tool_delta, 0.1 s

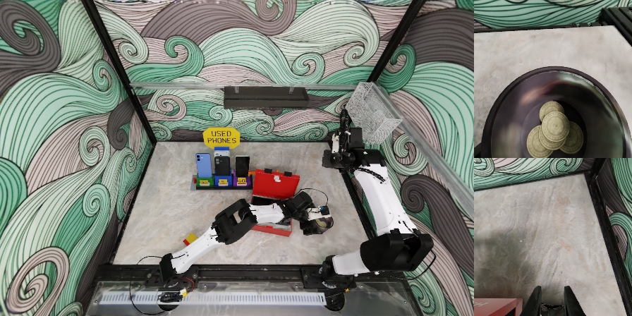R 386 619 499, 11 79 60, 98 0 -18, 23. L 381 870 335, 85 52 -10, -11 -2 -99, 92. Camera 894, 1 77 64, 100 -1 0

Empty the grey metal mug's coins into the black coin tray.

R500500500500500500501 L508501502502503501501
